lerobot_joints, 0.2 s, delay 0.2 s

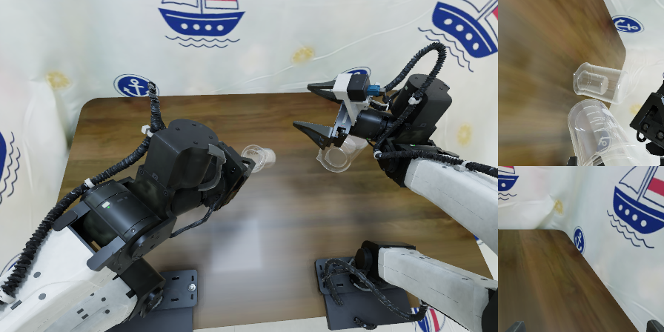R joints -6 70 29 26 -68 -28, 302 -106 222, 47 88 -10, 87 -44 24, 80. L joints -43 46 37 -26 8 -84, 192 17 194, 49 -65 -58, 34 -47 82, 11. Camera -7 50 607, 43 -8 -90, -8 -100 5
{"right_j1.pos": -6.2, "right_j2.pos": 69.8, "right_j3.pos": 29.0, "right_j4.pos": 25.5, "right_j5.pos": -67.6, "right_j6.pos": -27.6, "right_grip.pos": 85, "left_j1.pos": -43.4, "left_j2.pos": 46.3, "left_j3.pos": 36.8, "left_j4.pos": -26.1, "left_j5.pos": 7.7, "left_j6.pos": -83.7, "left_grip.pos": 11}

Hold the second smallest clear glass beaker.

{"right_j1.pos": -4.6, "right_j2.pos": 69.1, "right_j3.pos": 16.0, "right_j4.pos": 48.4, "right_j5.pos": -78.4, "right_j6.pos": -31.6, "right_grip.pos": 85, "left_j1.pos": -43.2, "left_j2.pos": 46.5, "left_j3.pos": 36.8, "left_j4.pos": -24.7, "left_j5.pos": 8.1, "left_j6.pos": -83.7, "left_grip.pos": 0}
